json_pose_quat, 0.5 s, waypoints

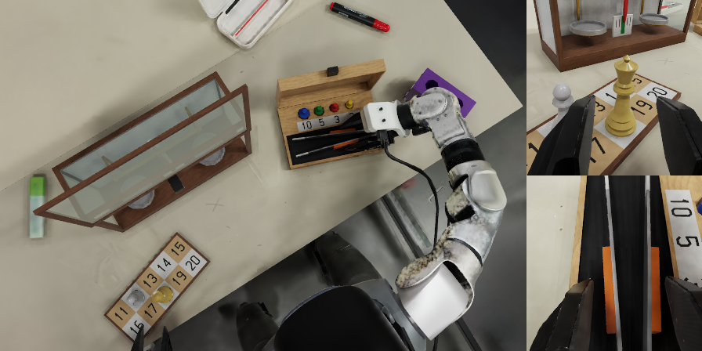R 265 -242 31, 29 76 -58, 93 -36 1, 38. L 158 239 80, 83 -56 -9, -55 -83 3, 33. Camera 151 26 952, 15 -10 -98, -54 -84 0
{"right": {"position": [0.265, -0.242, 0.031], "rotation": [0.257, -0.732, -0.505, -0.378], "gripper": 0.038}, "left": {"position": [0.158, 0.239, 0.080], "rotation": [0.206, 0.710, -0.204, 0.642], "gripper": 0.033}}

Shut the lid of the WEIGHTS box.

{"right": {"position": [0.269, -0.239, 0.080], "rotation": [0.216, -0.773, -0.429, -0.415], "gripper": 0.039}, "left": {"position": [0.238, 0.169, 0.131], "rotation": [0.228, 0.703, -0.225, 0.635], "gripper": 0.040}}
